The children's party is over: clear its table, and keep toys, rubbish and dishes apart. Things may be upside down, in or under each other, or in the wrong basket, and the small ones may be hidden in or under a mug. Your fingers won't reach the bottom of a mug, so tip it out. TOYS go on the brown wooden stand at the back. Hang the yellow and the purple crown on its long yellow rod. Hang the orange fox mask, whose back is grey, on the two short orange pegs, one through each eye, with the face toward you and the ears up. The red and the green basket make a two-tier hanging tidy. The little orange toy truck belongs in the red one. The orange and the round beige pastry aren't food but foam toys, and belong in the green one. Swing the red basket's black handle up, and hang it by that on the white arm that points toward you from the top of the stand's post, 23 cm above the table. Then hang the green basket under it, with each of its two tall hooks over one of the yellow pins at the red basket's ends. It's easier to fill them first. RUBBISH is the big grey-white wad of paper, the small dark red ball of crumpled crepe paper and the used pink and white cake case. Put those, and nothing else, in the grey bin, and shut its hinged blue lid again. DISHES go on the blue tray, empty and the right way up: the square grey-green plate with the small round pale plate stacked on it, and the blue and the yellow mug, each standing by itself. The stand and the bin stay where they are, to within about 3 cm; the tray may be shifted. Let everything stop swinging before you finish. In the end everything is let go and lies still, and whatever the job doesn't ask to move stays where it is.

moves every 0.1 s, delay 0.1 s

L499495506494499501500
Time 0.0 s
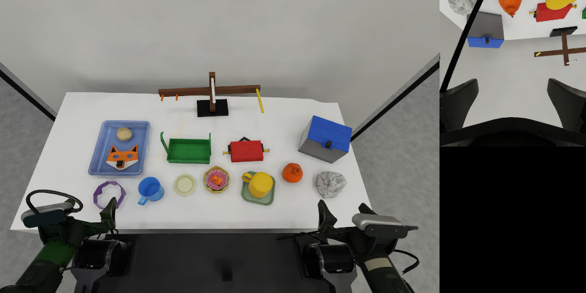C562 R580636278503544590400494506100 L424639282501552585400503500100

L497490512489499502500
L494485528481498503493
L491482540475497504493
L489489552473497504491
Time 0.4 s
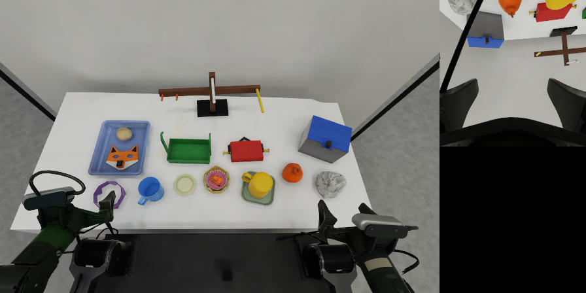C562 R580636278503544590400494506100 L423637287499565576400500499095

L487496557473497503493
L486508560474499502491
L488515561476499500494
L484527558477498500492
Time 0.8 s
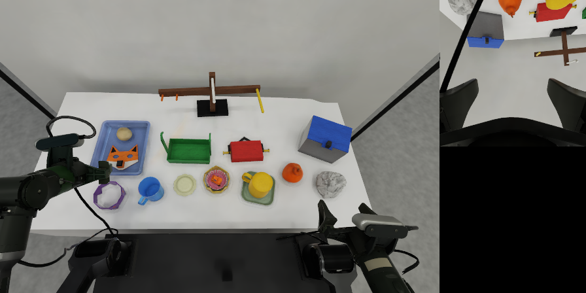C562 R580636278503544590400494506100 L419637306494587550400495497084

L482534556477498500494
L481542551478499499492
L480547547479499499494
L480553540480499499492
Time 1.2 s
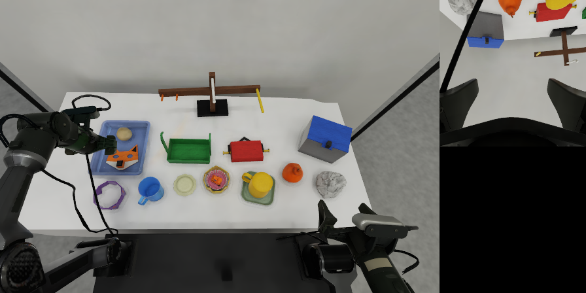C562 R580636278503544590400494506100 L413651324494597523400495496074

L481558535480499498494
L481563528481499498500
L481565523482500498500
L483566517483500497500
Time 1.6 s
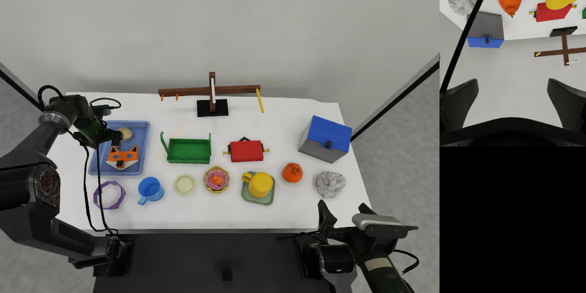C562 R580636278503544590400494506100 L408672335496600499400496496068

L484566513484500497500
L486559507486499497500
L488553503488499497500
L491539501491500498500
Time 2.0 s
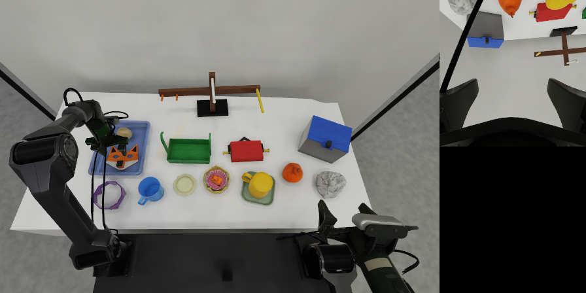C562 R580636278503544590400494506100 L403694338500598481400499495068

L493530500493500499500
L496515500496500499500
L498505500
hold
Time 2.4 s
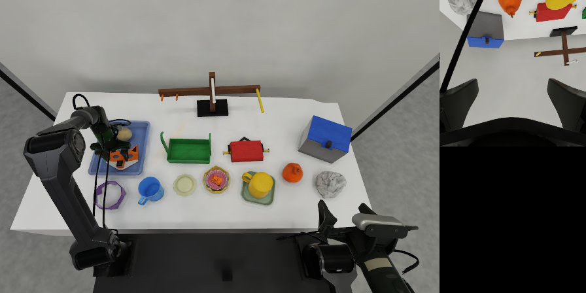C562 R580636278503544590400494506100 L401704338502596473400500495068

L498499500
hold
hold
hold
hold
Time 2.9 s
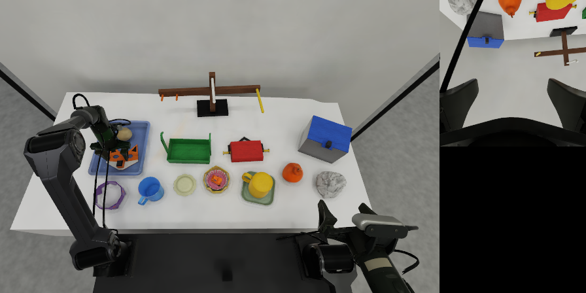C562 R580636278503544590400494506100 L401704338502596474400500495068

hold
hold
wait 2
L501511498
L501522496
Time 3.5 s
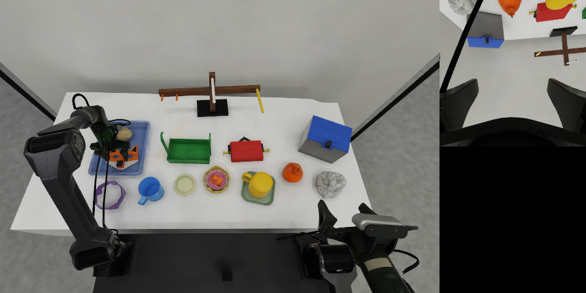C562 R580636278503544590400494506100 L401704338502596473400501495068

L501526495
L501526494
L500517496501500501460
L500509498501500501460
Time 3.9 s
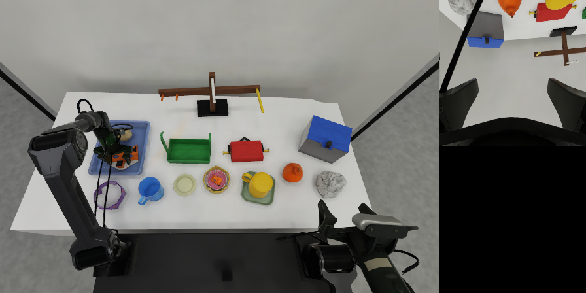C562 R580636278503544590400494506100 L402711337502596472400501495061

L500504499501500501460
L500503499501500500466
L500503499501500500477
L500503498500500500478
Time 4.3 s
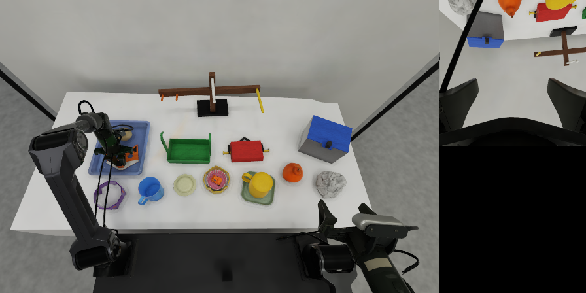C562 R580636278503544590400494506100 L401712336502596473400501496024

L500502498500500500478
L501494498
L501485498
L500477498
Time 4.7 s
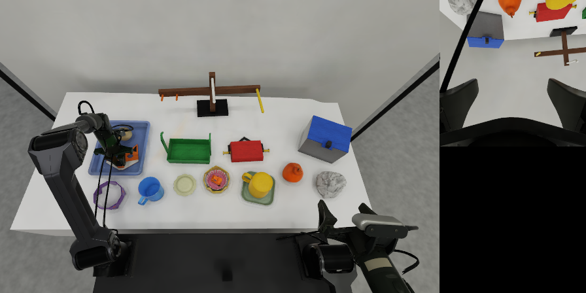C562 R580636278503544590400494506100 L401712336502596473400501496024

L500470500
L500475501
L500484501
L500490501
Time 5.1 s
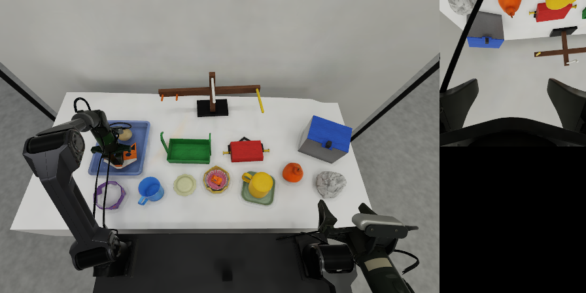C562 R580636278503544590400494506100 L401706335502596473400501496024

L499491502
L499491503
L500491502
L500493503
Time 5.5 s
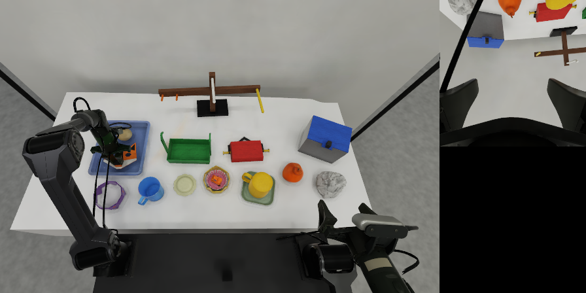C562 R580636278503544590400494506100 L402706335502596472400501495024

L499495504
L499497503
L500499501
hold
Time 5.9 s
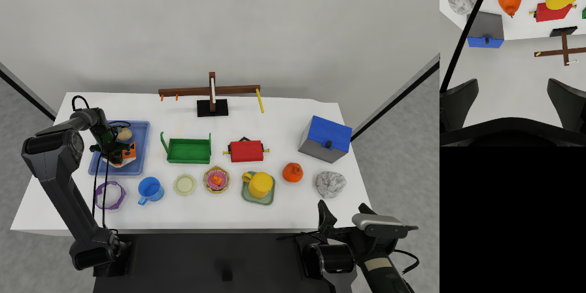C562 R580636278503544590400494506100 L401704336502596473400500495024

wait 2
L505489501502501499490
L510477502504502498490
L514462503507502498490
L517454502509502497490
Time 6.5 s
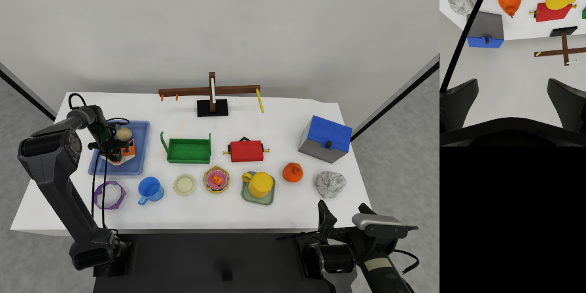C562 R580636278503544590400494506100 L402699337501597477400501496024

L528450507513504494490
L537448512515506491490
L549454514516509488490
L556459514515511485490
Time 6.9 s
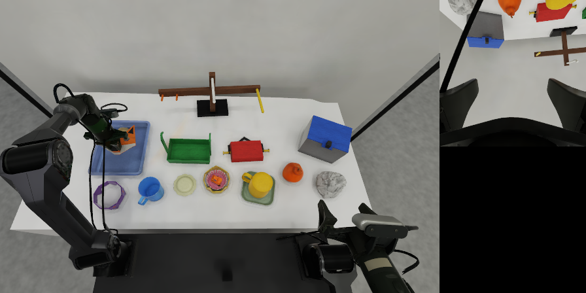C562 R580636278503544590400494506100 L409681342506600493400507501024

L556469515514511485490
L554476517515510486490
L555480528520508486490
L557480540526507486490
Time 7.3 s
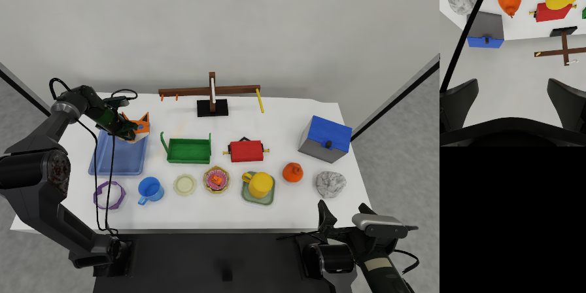C562 R580636278503544590400494506100 L426670347522597508403521515024

L558481550531503487490
L557481554533500488490
L550487553531496490490
L544491550529492492490
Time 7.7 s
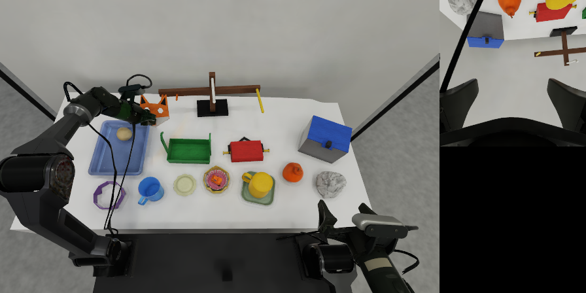C562 R580636278503544590400494506100 L445664362537586536408527528024

L532504542523488497490
L522516535518485500490
L511533530515479506490
L503545527515474510490
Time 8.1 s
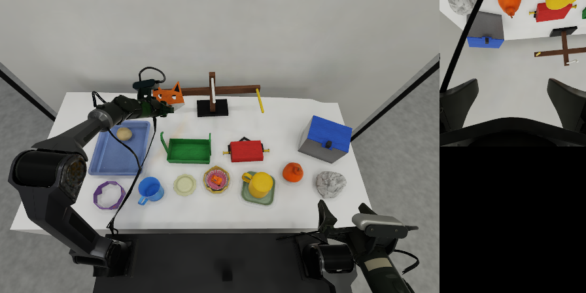C562 R580636278503544590400494506100 L457665375534572561406523525024

L496546521515472513490
L490541514514473514490
L486529506510479513490
L485520501507484511490
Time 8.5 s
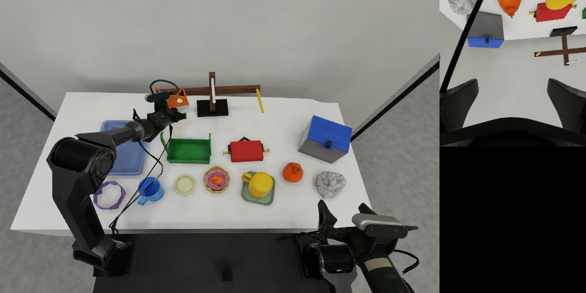C562 R580636278503544590400494506100 L457680381503563578400506499024

L488511499504491507490
L492507499502495505490
L495505498501497503490
L497504498
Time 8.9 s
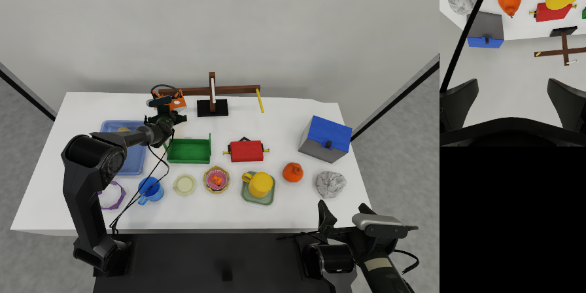C562 R580636278503544590400494506100 L454682382495560580400501493024

L498504498
L497504498
L498504498
L498503499
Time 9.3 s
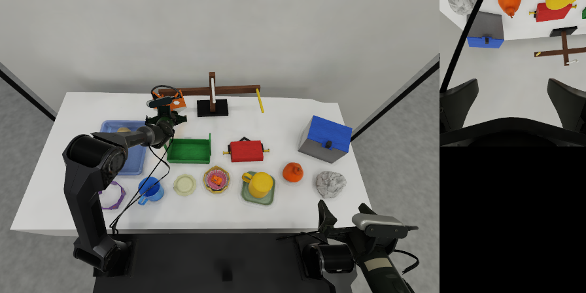C562 R580636278503544590400494506100 L454682382494560580400500492024

hold
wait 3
L500500503499501499490
L499500506498503499490
L499501510498503499490
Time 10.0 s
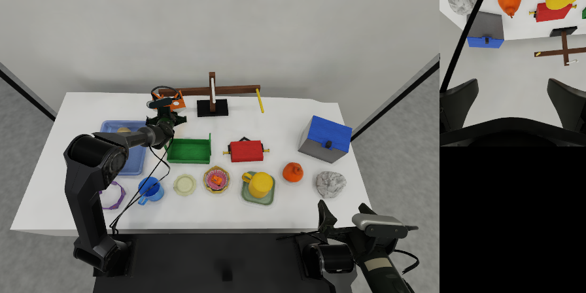C562 R580636278503544590400494506100 L454683381493560580400499492024

L500501513
L500500515
L501500515
L501500515
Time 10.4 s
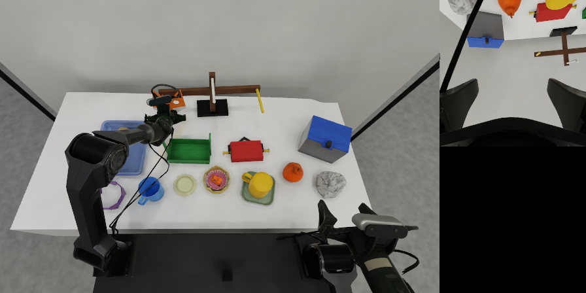C562 R580636278503544590400494506100 L453684384494561579400499494024

L501500515
L500500514
L500501514
L501500510
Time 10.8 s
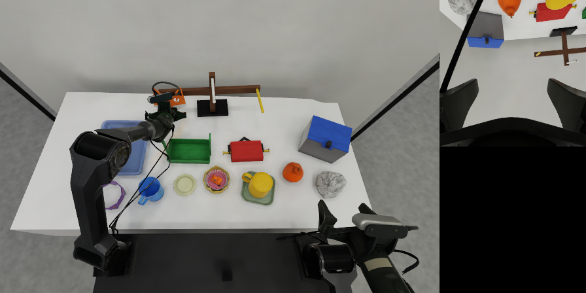C562 R580636278503544590400494506100 L453685388494561579400499493024

L501499506
L502499504500501499514
L502498503500501499513
L501498503500501499510
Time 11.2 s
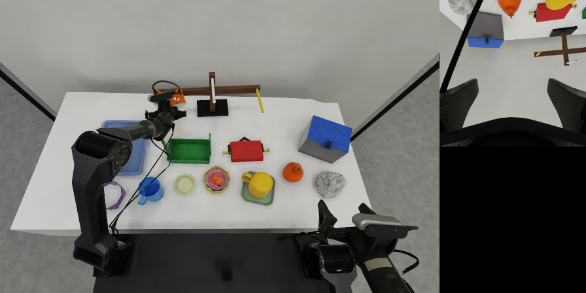C562 R580636278503544590400494506100 L453686390494561579400499493030

L501498503
L501499503
L501499502
hold
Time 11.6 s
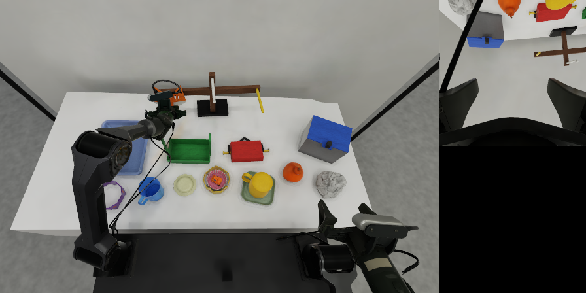C562 R580636278503544590400494506100 L453685390495561579400500494035

hold
hold
hold
hold
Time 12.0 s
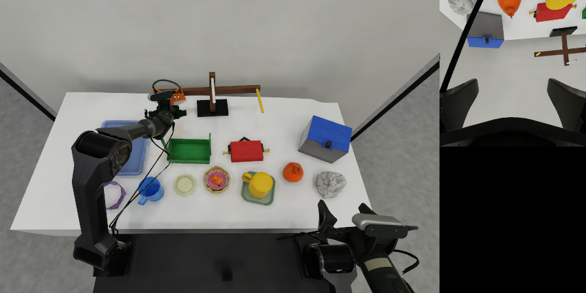C562 R580636278503544590400494506100 L453685390495561579400500494035

hold
hold
hold
hold
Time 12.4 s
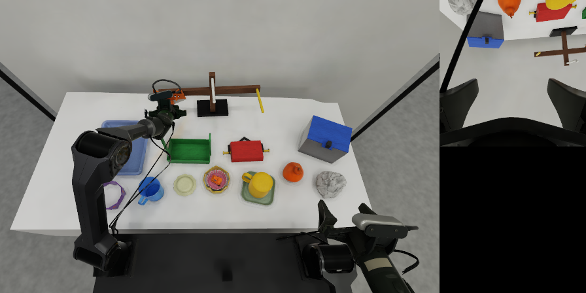C562 R580636278503544590400494506100 L453685391495561579400500494035

hold
hold
hold
hold
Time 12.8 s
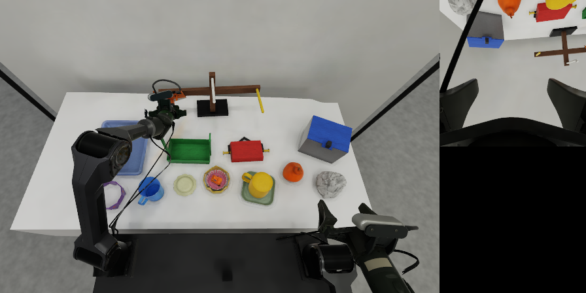C562 R580636278503544590400494506100 L453685391495561579400500494035

hold
hold
hold
hold
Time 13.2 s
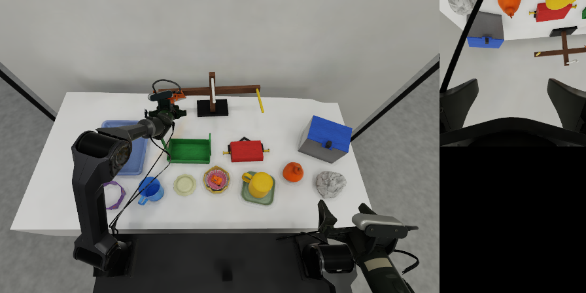C562 R580636278503544590400494506100 L453685391495561579400500494035

hold
hold
hold
hold
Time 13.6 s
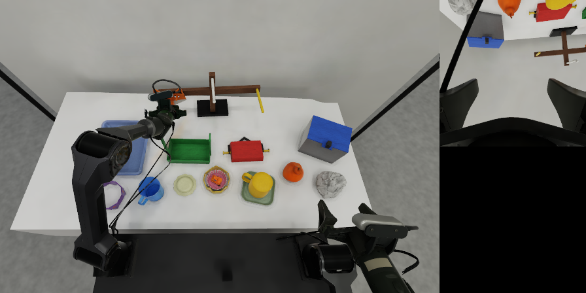C562 R580636278503544590400494506100 L453685391495561579400500494035

hold
hold
hold
hold
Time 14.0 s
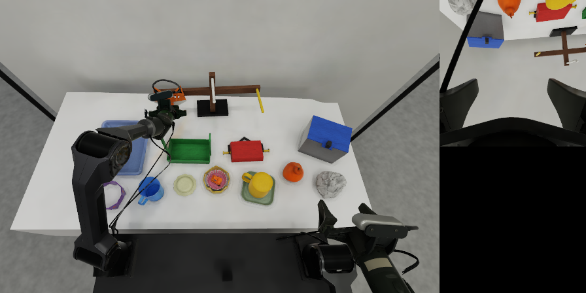C562 R580636278503544590400494506100 L453685391495561579400500494035

hold
hold
hold
hold
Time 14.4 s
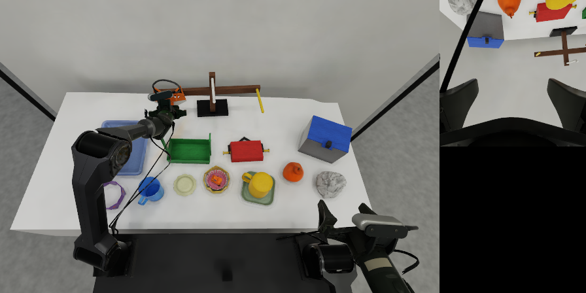C562 R580636278503544590400494506100 L453685391495561579400500494035

hold
hold
hold
hold
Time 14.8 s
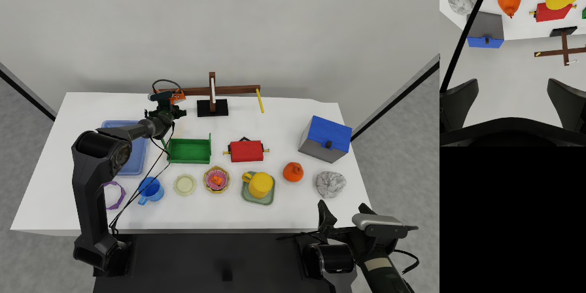C562 R580636278503544590400494506100 L453685390495561579400500494035

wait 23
L501495492
L501489484
L504482482501502500500
L507474485503503500500
L514459495505510501507
L521446503507517502507
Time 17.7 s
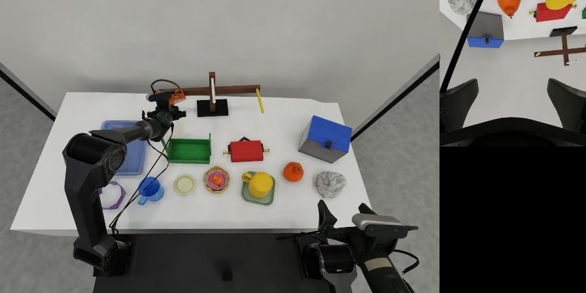C562 R580636278503544590400494506100 L454678386498559580400501497038

L527442504507526507509
L529441504507531511507
L524454499506534518508
L520468495505534523505
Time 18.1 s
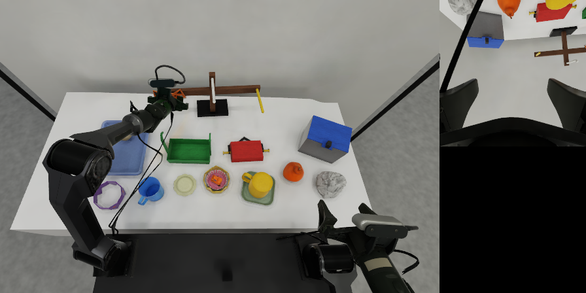C562 R580636278503544590400494506100 L462662388516555582403494523048

L511487491505538531508
L503500489505541537507
L493512486506543542510
L485519485505542544507
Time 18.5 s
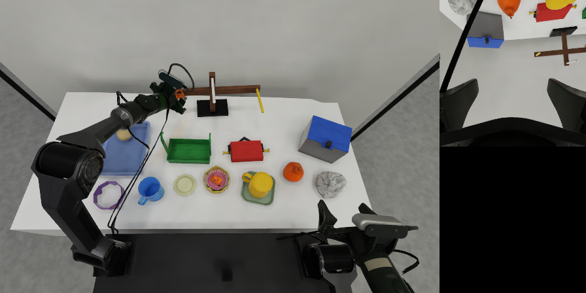C562 R580636278503544590400494506100 L466659386533559574429464561058

L475526482502538543510
L468532480498534541507
L459536479493528539510
L454536479491522536507
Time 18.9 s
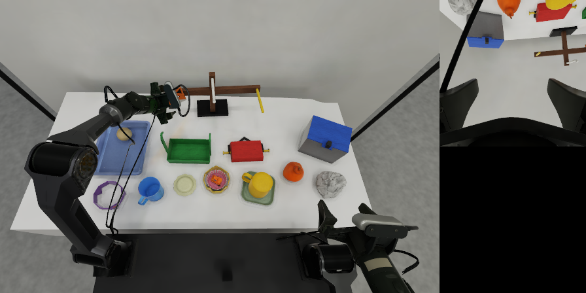C562 R580636278503544590400494506100 L457667380531573560484441579070

L446533479489515534510
L441530479488509532507
L436527481488507532506
L432524482488507533500
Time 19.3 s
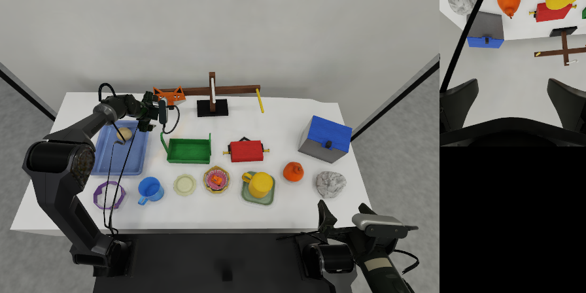C562 R580636278503544590400494506100 L439677374510588547521452585081

L433523486490511535500
L434522489491515536500
L441527493492516532500
L448535493491516528500
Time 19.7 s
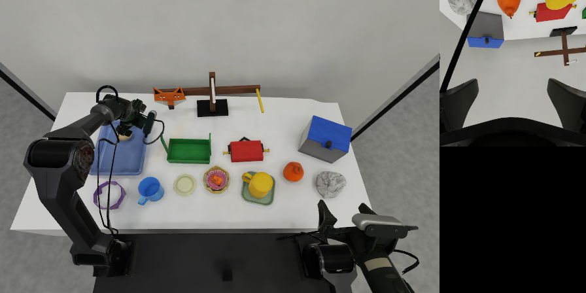C562 R580636278503544590400494506100 L418683371482590539547473584083

L460542493491515522500
L471545495492515518500
L482539495493513512500
L487532495494510508500
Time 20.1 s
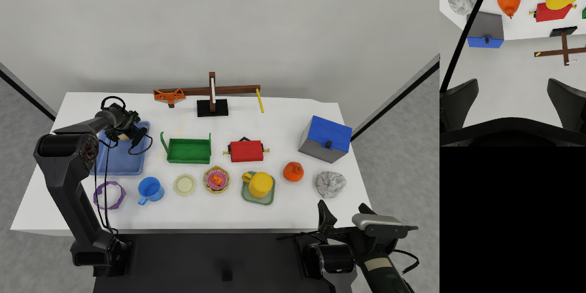C562 R580636278503544590400494506100 L405696369466587535565495576083

L493519496497506504500
L497510497498503502500
L500505497
L501504497
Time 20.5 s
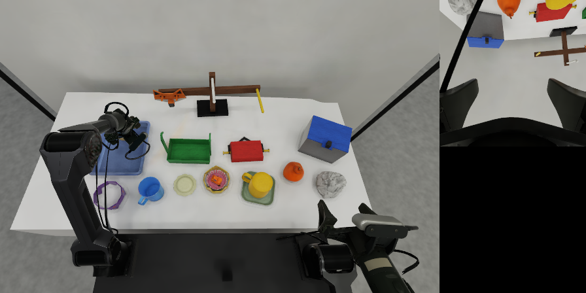C562 R580636278503544590400494506100 L402701368464587534570501571083

L501504497
L501504497
L501503497
L501503497
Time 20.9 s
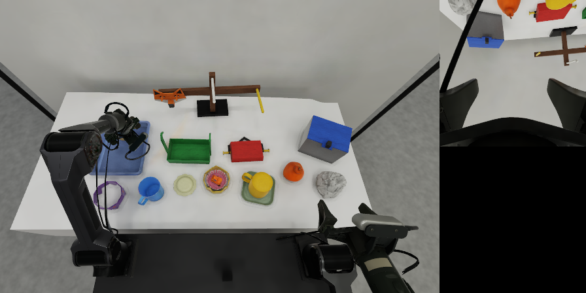C562 R580636278503544590400494506100 L402702368464587534570502571083

L501502499
hold
hold
hold
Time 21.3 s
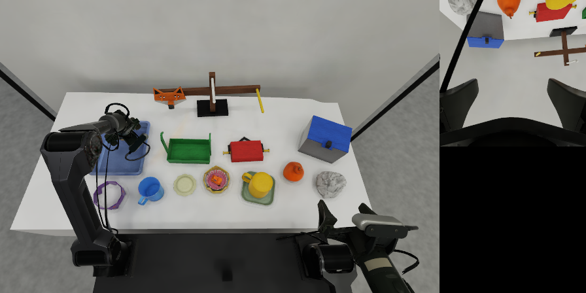C562 R580636278503544590400494506100 L402702368464587533570502571083

hold
hold
hold
hold
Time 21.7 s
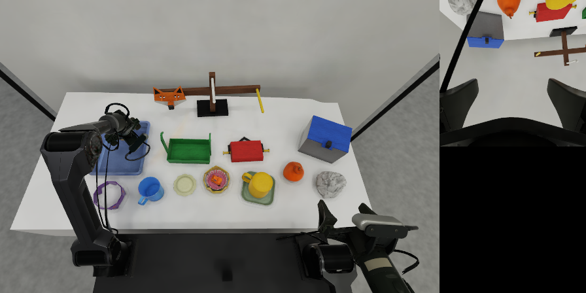C562 R580636278503544590400494506100 L402702368464587533570502571083

hold
hold
hold
hold
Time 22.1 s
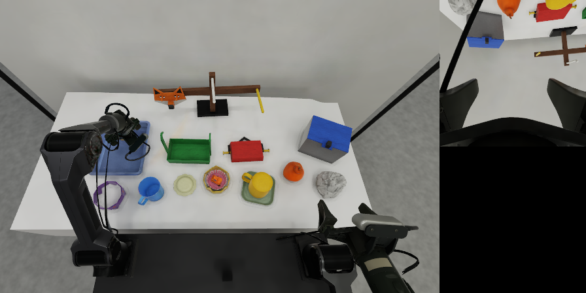C562 R580636278503544590400494506100 L402702368464587533570502571083

hold
hold
hold
hold
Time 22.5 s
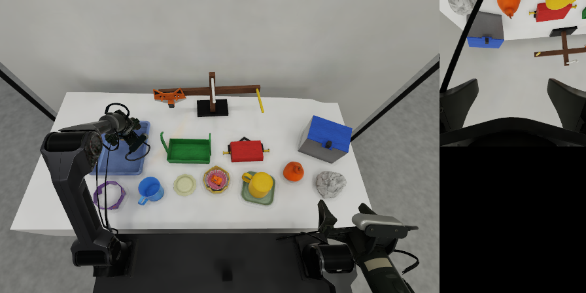C562 R580636278503544590400494506100 L402702368464587533570502571083

hold
hold
hold
hold
